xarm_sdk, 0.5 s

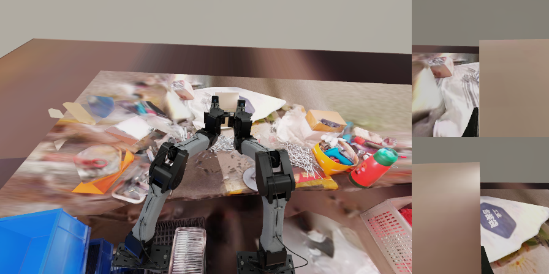R 620 -127 202, 99 2 -12, 2 -100 1, 4. L 631 -11 210, 99 1 -10, 2 -100 3, 4. Camera -116 -3 831, 66 3 -75, 6 -100 2
right.set_servo_cartesian([619.8, -127.5, 202.5, 175.6, -83.0, 5.6])
right.set_gripper_position(33)
left.set_servo_cartesian([630.9, -11.4, 210.1, 161.4, -83.8, 19.4])
left.set_gripper_position(41)

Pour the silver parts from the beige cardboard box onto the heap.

right.set_servo_cartesian([602.1, -133.4, 150.3, 169.1, -85.4, 10.9])
right.set_gripper_position(0)
left.set_servo_cartesian([605.2, -16.1, 162.5, 203.7, -86.2, -23.6])
left.set_gripper_position(33)
